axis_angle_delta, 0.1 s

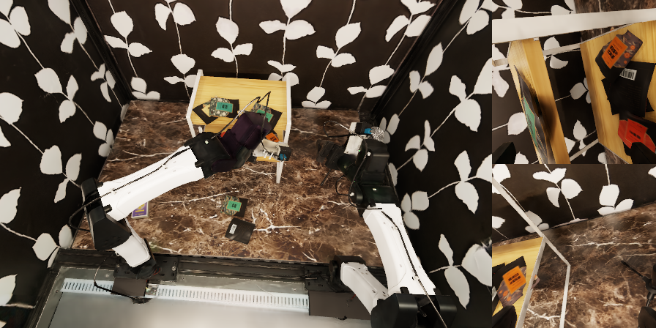R 348 -259 258, 88 23 -42, 6 -93 -37, 94. L 335 -19 324, 81 -25 -53, -49 20 -85, 87. Camera -117 -13 890, 52 2 -85, 6 -100 1

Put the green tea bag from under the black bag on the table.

right position: 0.0 0.0 0.0
left position: 1.1 -0.9 0.7; rotation: -0.64 -0.30 -0.70 3.4; gripper: 8.8
